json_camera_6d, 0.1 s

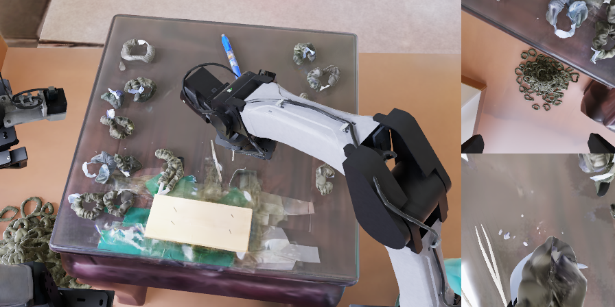R 49 -26 883, 23 9 97, 93 28 -25, 30. L -359 -25 774, 1 32 95, 34 89 -30, 92. Camera 843, 0 -44 -90
{"right": {"position": [0.049, -0.026, 0.883], "rotation": [0.295, -0.955, 0.020, 0.927, 0.281, -0.248], "gripper": 0.030}, "left": {"position": [-0.359, -0.025, 0.774], "rotation": [0.940, -0.325, 0.103, 0.341, 0.891, -0.299], "gripper": 0.092}}

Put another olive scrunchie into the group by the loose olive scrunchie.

{"right": {"position": [0.080, -0.031, 0.868], "rotation": [0.281, -0.960, 0.002, 0.949, 0.278, -0.147], "gripper": 0.027}, "left": {"position": [-0.359, -0.025, 0.774], "rotation": [0.940, -0.325, 0.103, 0.341, 0.891, -0.299], "gripper": 0.092}}
